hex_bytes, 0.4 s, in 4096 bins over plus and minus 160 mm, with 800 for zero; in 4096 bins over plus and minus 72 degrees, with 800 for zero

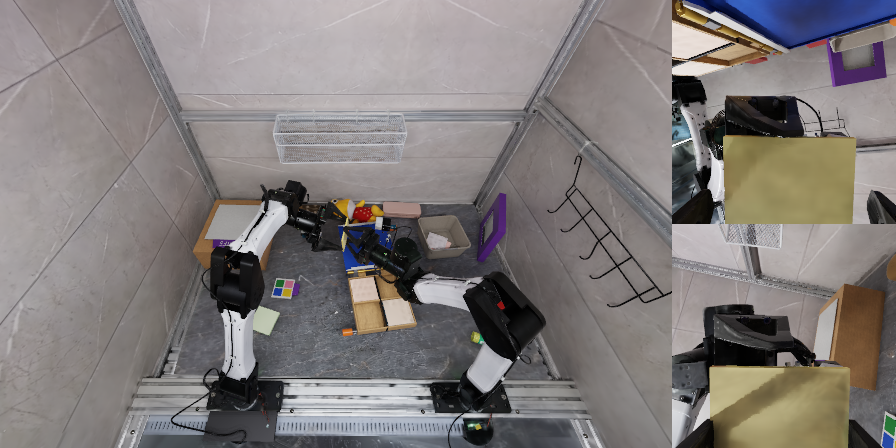R 33 649 501, -81 -5 58, 7 98 18, 75. L 15 644 508, 92 35 -16, 23 -18 96, 93. Camera 892, 0 76 65, 100 0 0

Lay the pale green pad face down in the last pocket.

7FB8037B08008008009FA7F87DE6B980581C832000
